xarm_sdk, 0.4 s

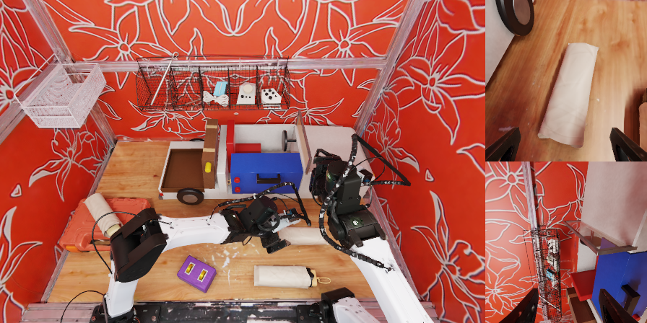R 334 -264 331, 96 -1 -27, -27 -1 -96, 61. L 239 -179 84, 22 -69 -69, -97 -23 -8, 87. Camera -127 -54 874, 65 1 -76, 0 -100 -1
right.set_servo_cartesian([333.5, -263.6, 330.6, -105.4, -0.8, -90.6])
right.set_gripper_position(567)
left.set_servo_cartesian([239.3, -179.2, 84.4, -173.0, -46.2, -81.6])
left.set_gripper_position(808)

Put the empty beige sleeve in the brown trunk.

right.set_servo_cartesian([328.8, -261.8, 330.7, -105.9, -0.8, -89.2])
right.set_gripper_position(575)
left.set_servo_cartesian([235.7, -201.9, 74.5, -181.9, -37.5, -87.3])
